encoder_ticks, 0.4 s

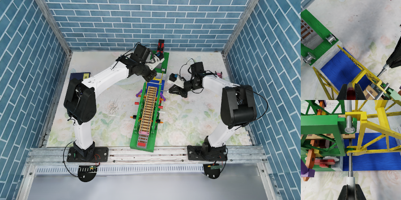R joints 8 97 59 -30 -46 -61, 331 -131 108, 14 75 -65, 98 -20 -2, 11. L joints -37 110 94 -34 12 14, 390 -32 189, 38 -55 -75, -83 -56 -1, 12. Camera -171 13 890, 49 -3 -87, -1 -100 2
2144,3150,2717,1703,1527,1355,11,1630,3301,3121,1658,2186,2211,12

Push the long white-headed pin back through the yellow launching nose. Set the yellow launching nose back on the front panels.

2149,3160,2721,1712,1519,1355,0,1630,3301,3121,1658,2186,2211,0
